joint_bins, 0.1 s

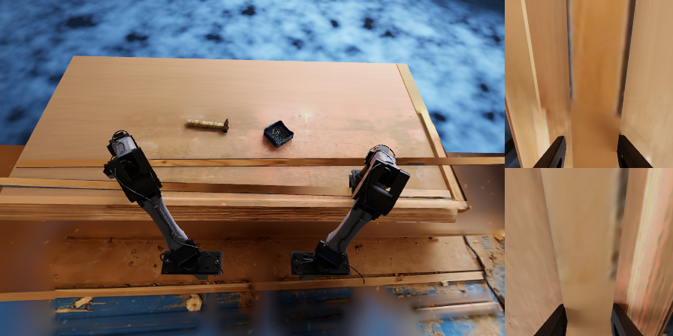R joints -32 113 73 -51 0 59, 291 -408 15, -1 3 -100, -100 3 1, 39. L joints 35 126 93 -61 -12 -55, 307 487 18, -17 14 -97, 98 0 -18, 47. Camera -181 41 1003, 50 -2 -86, 0 -100 3

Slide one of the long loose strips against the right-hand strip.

128 128 128 128 128 128 0 128 128 128 128 128 128 129
